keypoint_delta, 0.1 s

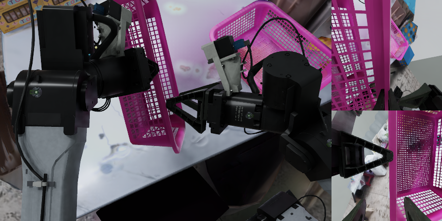R 24 468 255, -90 30 31, 43 68 60, 56. L -25 453 312, 59 59 55, 78 -60 -19, 7. Camera 818, 0 89 45, 100 0 0

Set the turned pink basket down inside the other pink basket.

R500501499502504504498497498 L500491492494500503505492501
